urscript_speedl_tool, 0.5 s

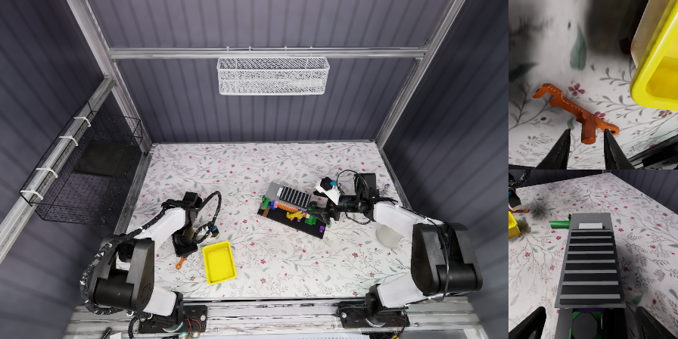R 213 751 459, -81 48 34, 39 2 92, 87. L -243 836 318, -19 98 -9, 42 0 -91, 33. Camera 872, 0 78 63, 100 0 0

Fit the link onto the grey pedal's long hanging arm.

speedl(in_tool([0.000, 0.000, 0.000, 0.00, 0.00, 0.00]), a=5) # right
rq_move(20) # right
speedl(in_tool([-0.002, 0.002, 0.003, -0.01, 0.00, -0.01]), a=5) # left
rq_move(165) # left
